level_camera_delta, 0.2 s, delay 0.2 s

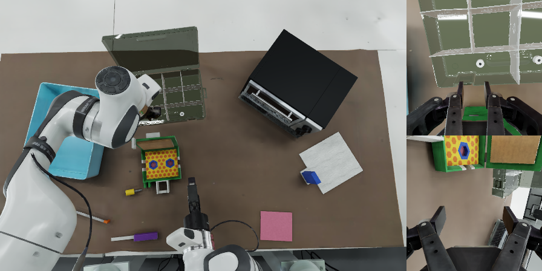R -26 763 -60, -11 62 77, -6 -78 62, 80. L -201 785 178, -5 100 -1, 100 5 4, 33. Camera 877, 1 99 14, 100 -1 0

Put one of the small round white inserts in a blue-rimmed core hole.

R500500500500500500501 L508516517501490495499
